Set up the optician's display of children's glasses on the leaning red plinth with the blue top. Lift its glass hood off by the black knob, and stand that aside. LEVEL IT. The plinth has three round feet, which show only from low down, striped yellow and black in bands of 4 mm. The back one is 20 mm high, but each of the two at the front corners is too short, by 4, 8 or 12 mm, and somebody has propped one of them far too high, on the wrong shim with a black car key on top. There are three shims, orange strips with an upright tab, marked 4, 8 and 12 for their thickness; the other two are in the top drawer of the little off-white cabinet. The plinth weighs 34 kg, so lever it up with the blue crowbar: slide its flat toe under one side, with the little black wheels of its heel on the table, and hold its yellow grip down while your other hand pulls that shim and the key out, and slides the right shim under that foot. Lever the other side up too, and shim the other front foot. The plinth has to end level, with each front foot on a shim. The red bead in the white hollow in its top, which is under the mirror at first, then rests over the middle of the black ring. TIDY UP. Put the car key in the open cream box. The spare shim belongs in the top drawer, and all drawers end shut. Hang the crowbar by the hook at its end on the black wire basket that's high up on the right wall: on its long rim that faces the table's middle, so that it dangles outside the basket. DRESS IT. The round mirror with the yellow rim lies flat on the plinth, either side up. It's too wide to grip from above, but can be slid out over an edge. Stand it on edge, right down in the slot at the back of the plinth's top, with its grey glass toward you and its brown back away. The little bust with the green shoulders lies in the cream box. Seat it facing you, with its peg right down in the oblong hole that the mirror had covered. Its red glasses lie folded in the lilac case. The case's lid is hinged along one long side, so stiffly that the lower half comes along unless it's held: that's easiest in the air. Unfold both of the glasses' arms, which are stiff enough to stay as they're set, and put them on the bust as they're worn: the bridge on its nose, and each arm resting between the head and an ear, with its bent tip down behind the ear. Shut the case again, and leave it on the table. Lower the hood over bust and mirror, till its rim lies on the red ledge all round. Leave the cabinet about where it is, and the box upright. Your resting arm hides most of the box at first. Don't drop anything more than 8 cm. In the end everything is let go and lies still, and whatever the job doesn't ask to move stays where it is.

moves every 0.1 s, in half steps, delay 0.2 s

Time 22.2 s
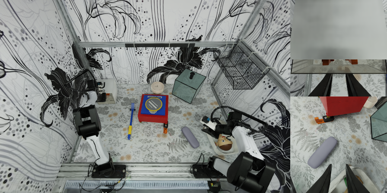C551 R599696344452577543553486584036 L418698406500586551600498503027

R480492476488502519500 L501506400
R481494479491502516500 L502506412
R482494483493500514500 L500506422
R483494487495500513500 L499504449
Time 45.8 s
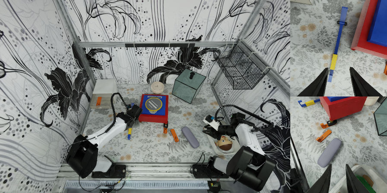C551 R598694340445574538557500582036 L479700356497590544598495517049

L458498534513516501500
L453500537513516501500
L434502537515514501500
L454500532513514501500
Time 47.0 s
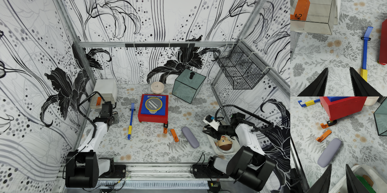C551 R598694340445574538557500582036 L445698365494582556599498514049

L460496541516520501500
L452494545518522500500
L433494549519518502500
L450492545517516503500
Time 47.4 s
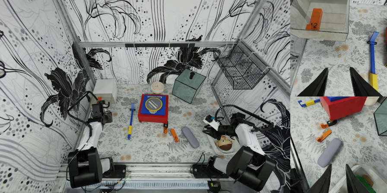C551 R598694340445574538557500582036 L434697368495579561599497512049

L460480564519520504500
L458474579523520503500
L456476579521516504500
L468482589519512502500
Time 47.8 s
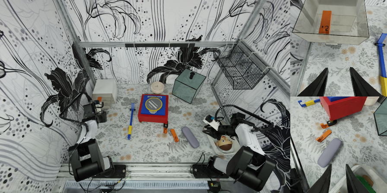C551 R598694340445574538557500582036 L423698371497577564600497509049

L491484600515514503500
L498484586515512501500
L501486592513510501500
L502490596510506500500
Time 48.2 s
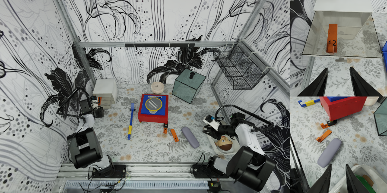C551 R598694340445574538557500582036 L417697381498575567600498506049

L502492584510506500500
L500494588510504500500
L498496586508502500500
L497496582508500500500
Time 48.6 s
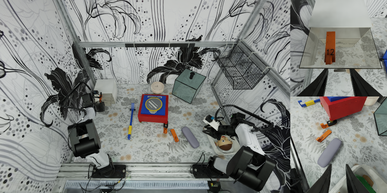C551 R598694340445574538557500582036 L418696391499574568600498503049

L498498576508500498500
L498502566506500499500
L496502566506500499500
L499504562
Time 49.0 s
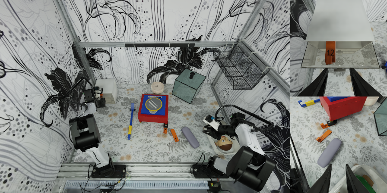C551 R598694340445574538557500582036 L417695401499573569600498503049

L500506549
L501508543
L501508541
L501510543
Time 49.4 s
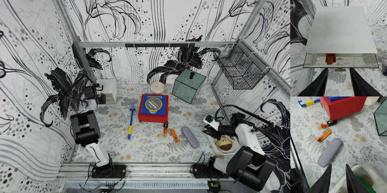C551 R598694340445574538557500582036 L417694407499572569600499503049

L501510543
L501510543
L502510538
L503510532
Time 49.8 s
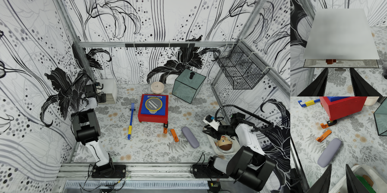C551 R598694340445574538557500582036 L417694410499572569600498503049

L502510526
L503512524
L503512524
L503510524
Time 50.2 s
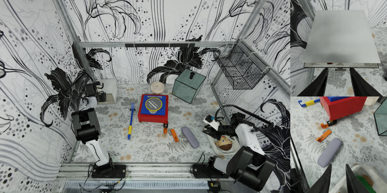C551 R598694340445574538557500582036 L417694412499572569600498503049

L503508522
L501502516
L498494511
L500492508
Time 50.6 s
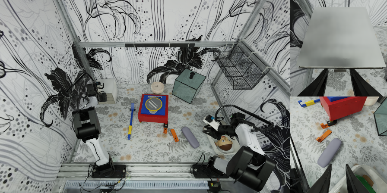C551 R598694340445574538557500582036 L417696413499573569600498503049

L499494504
L499496504
L499496504
L501496504
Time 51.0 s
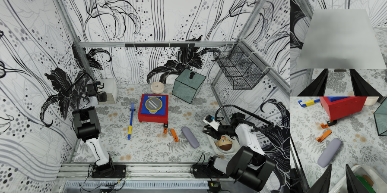C551 R598694340445574538557500582036 L417696414499572570600498503049

L501496504
L500496502
L500496502
L500496502
L500496502
L500496502
L500496502
L501488494
L501480484
L503460456
L508440431
L525444407494502499493
L536470392485502499493
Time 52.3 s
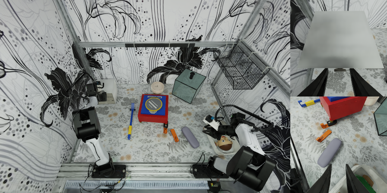C551 R598694340445574538557500582036 L417694413500570571600498503049

L542508389477502497495
L549538383469500497500
L553544384467500497500
L553538386469500498500
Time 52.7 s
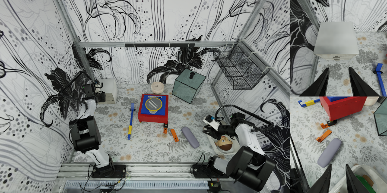C551 R598694340445574538557500582036 L420682405499567574600499502044

L549532385471498500500
L547534384471496500500
L547536384469496500500
L547540384467496501500
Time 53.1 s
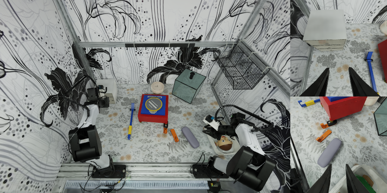C551 R598694340445574538557500582036 L430684393503573569600498499044

L547546384467494501500
L545550384467494501500
L545556386465494501500
L546560392464494502500
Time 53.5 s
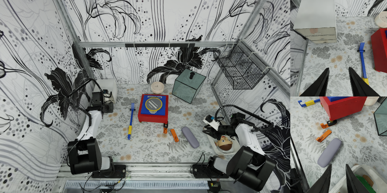C551 R598694340445574538557500582036 L440685380504577564600497497044

L545562394464492504500
L546570398464492504500
L543574403464490506500
L540576410465490508500
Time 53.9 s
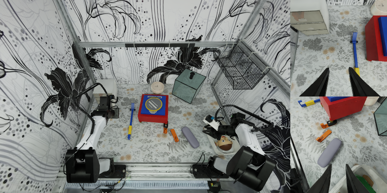C551 R598694340445574538557500582036 L451689369506582557600496495044

L539578416465490508500
L536578421467490509500
L529580426467488509500
L509568437472488510500
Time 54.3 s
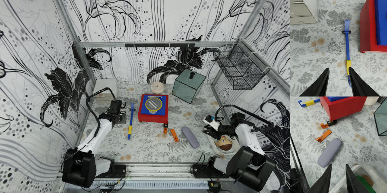C551 R598694340445574538557500582036 L463696362508587549600494493044

L500560443474488512500
L497552447478488513500
L499554447478492513500
L493552448478492513500
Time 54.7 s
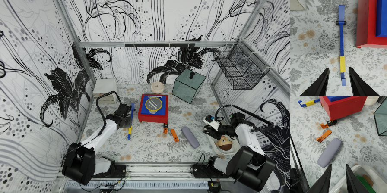C551 R598694340445574538557500582036 L470702357509590543600493494044

L486546454480492512500
L485542456483494514500
L479536459483494514500
L477536458483494514500
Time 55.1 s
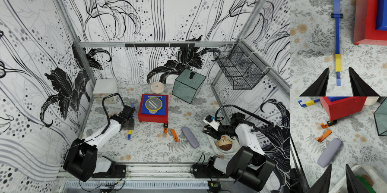C551 R598694340445574538557500582036 L475706355509592539600492495044

L477536458483494514500
L481536457483496514500
L479536458483496516500
L473534461485496516500
